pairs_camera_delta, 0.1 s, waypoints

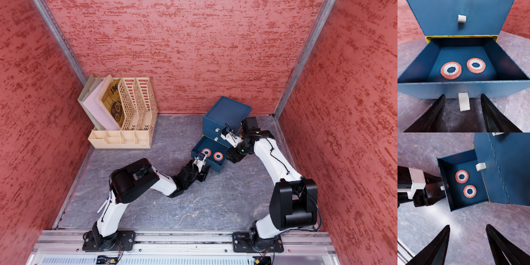R 157 98 849, -31 32 90, 72 -53 44, 60. L 25 169 956, 50 -34 79, 83 43 -34, 59. Camera 881, 0 -64 -77

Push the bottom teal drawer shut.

R: position x=+1 y=-4 z=-3 rotation rx=+0.0 ry=-0.7 rz=+0.2 grip=-1 | L: position x=+21 y=-25 z=+32 rotation rx=-0.5 ry=-3.2 rz=-1.4 grip=+1
